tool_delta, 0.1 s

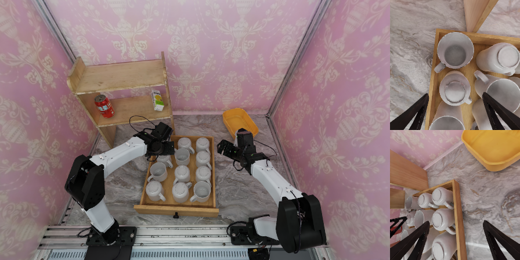R 153 734 475, -30 69 65, 86 49 -12, 95. L -177 765 490, -3 90 44, 100 -1 7, 95. Camera 890, 0 77 63, 100 1 0

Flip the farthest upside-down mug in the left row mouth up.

R505493495502501500500 L496498505502498500500
